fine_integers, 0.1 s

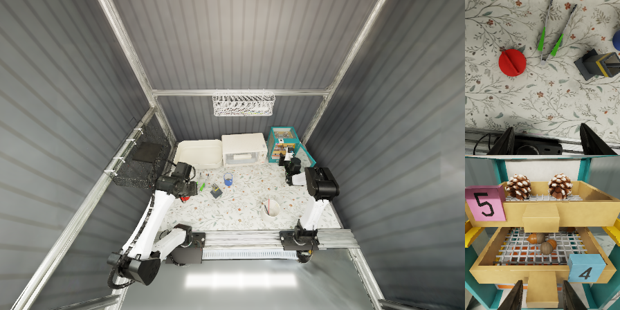R 505 -322 127, 99 -2 -16, -2 -100 0, 39. L 197 282 205, 33 5 -94, 16 -99 1, 60. Camera -115 49 882, 63 0 -77, -1 -100 -1
50464,-32154,12653,23783,-216,20254,3937,19651,28200,20544,-30657,-2507,-5198,6040

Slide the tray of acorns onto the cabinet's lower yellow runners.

50476,-32079,12620,23796,-142,20331,3994,19652,28186,20566,-30668,-2511,-5184,5966
